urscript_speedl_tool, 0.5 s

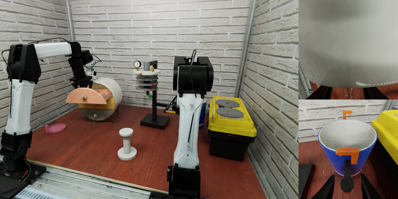R 219 336 793, 42 42 80, 89 0 -46, 45. L -360 252 869, 7 98 20, 93 1 -36, 50. Camera 462, 0 32 95, 100 0 0

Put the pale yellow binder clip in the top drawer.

speedl(in_tool([0.000, 0.000, 0.000, 0.00, 0.00, 0.00]), a=5) # right
rq_move(131) # right
speedl(in_tool([0.000, 0.000, 0.000, 0.00, 0.00, 0.00]), a=5) # left
rq_move(134) # left
